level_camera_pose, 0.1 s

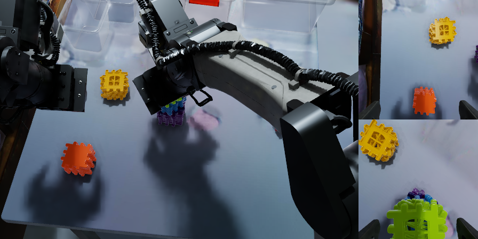R -35 633 424, -22 91 36, 85 0 52, 84. L -220 571 372, 3 91 41, 100 0 -7, 86. Camera 733, -2 87 49, 100 2 0
R491658356478591536585500552084 L445643343503591541600500493086

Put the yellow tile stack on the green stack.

R492654355478591536585500552086
